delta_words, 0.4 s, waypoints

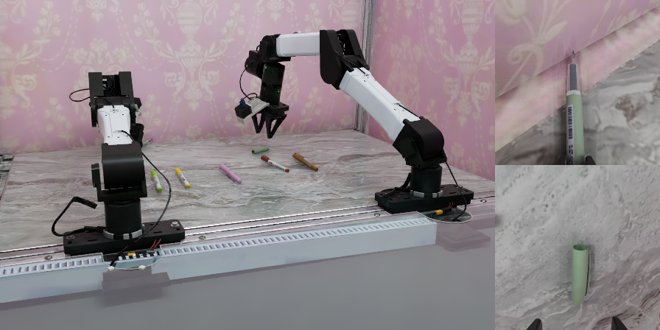R 48 312 1509, -13 98 14, -68 -19 71, 41. L -327 364 1571, 25 57 78, 95 0 -31, 10. Camera 376, 0 26 96, 100 0 0

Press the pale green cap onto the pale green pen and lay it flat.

R up 8 tipaway 1 open 1 L right 1 up 5 near 16 tipnear 2 close 10
